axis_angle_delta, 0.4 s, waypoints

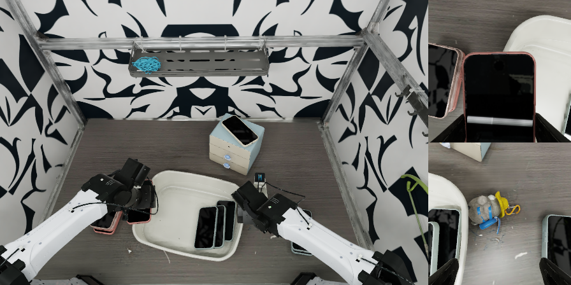R 245 -192 130, 49 -14 -86, -9 -99 11, 89. L 276 193 145, 38 2 -92, 8 -100 1, 74. Camera -95 -42 910, 62 -1 -78, -1 -100 0

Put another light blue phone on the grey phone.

right position: -1.0 12.2 -0.2; rotation: -0.95 0.04 -0.32 8.4; gripper: 9.1
left position: 3.0 11.4 -1.7; rotation: 0.05 -0.24 -0.97 12.2; gripper: 3.3
